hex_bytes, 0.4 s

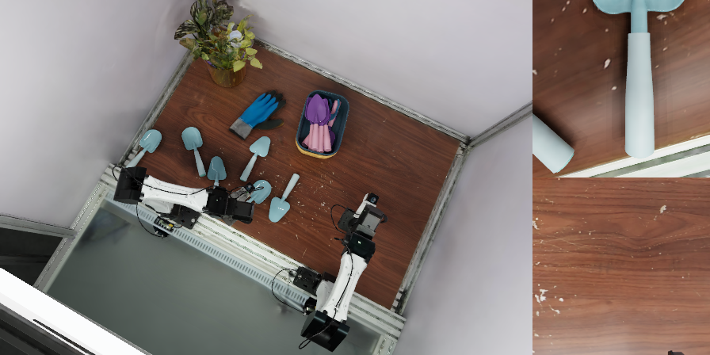R 302 1333 173, 15 88 45, 89 8 -45, 52. L -121 1376 206, 8 99 12, 67 4 -74, 49. Camera 1482, 0 97 23, 100 0 0

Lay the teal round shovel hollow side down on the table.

7DF5F77FDB2D76B9147087618099F58067F27DE794
